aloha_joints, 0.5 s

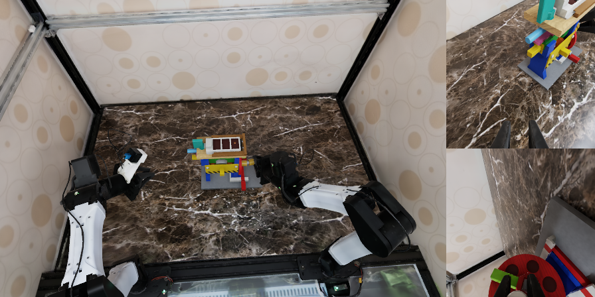R joints 31 88 33 25 5 105, 362 -108 97, 79 36 -50, -54 0 -84, 15. L joints 16 62 47 -40 50 48, 278 253 201, 57 -63 -53, -74 -67 0, 19. Camera -113 46 927, 54 -4 -84, -7 -100 0
[0.279, 1.083, 0.826, -0.704, 0.873, 0.833, 0.20, 0.540, 1.544, 0.581, 0.443, 0.089, 1.834, 0.15]

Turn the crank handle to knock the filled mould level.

[0.279, 1.083, 0.826, -0.704, 0.873, 0.833, 0.20, 0.523, 1.680, 0.614, 0.508, 0.055, 1.823, 0.14]
